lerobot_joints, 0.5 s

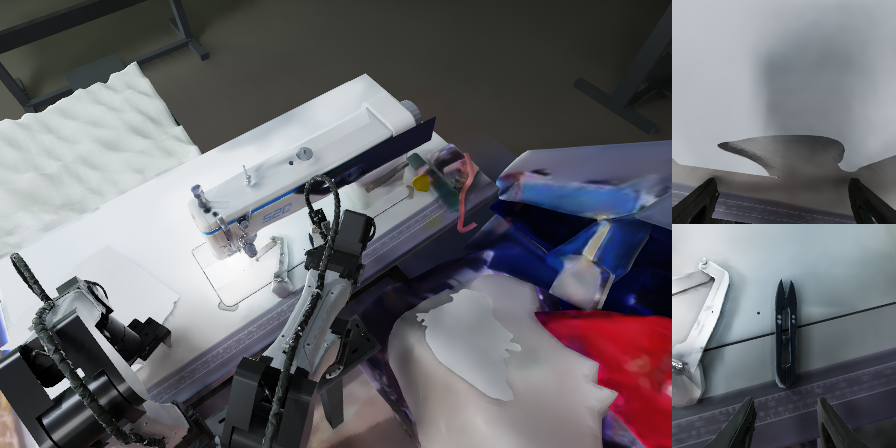R joints -54 42 21 -43 -20 -36, 149 -246 56, 51 -14 -85, -24 -97 1, 46. L joints 6 88 44 -53 2 -16, 194 151 14, -14 -5 -99, 38 -92 0, 93. Camera -210 -33 862, 45 -30 -84, -58 -81 -2
{"right_j1.pos": -54.1, "right_j2.pos": 42.5, "right_j3.pos": 21.3, "right_j4.pos": -42.8, "right_j5.pos": -19.6, "right_j6.pos": -35.8, "right_grip.pos": 49, "left_j1.pos": 6.5, "left_j2.pos": 88.5, "left_j3.pos": 43.6, "left_j4.pos": -53.3, "left_j5.pos": 2.2, "left_j6.pos": -16.1, "left_grip.pos": 100}

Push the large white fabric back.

{"right_j1.pos": -49.1, "right_j2.pos": 50.4, "right_j3.pos": 14.2, "right_j4.pos": -26.7, "right_j5.pos": -17.2, "right_j6.pos": -30.7, "right_grip.pos": 48, "left_j1.pos": 6.9, "left_j2.pos": 97.4, "left_j3.pos": 53.7, "left_j4.pos": -56.7, "left_j5.pos": 2.7, "left_j6.pos": -17.1, "left_grip.pos": 100}
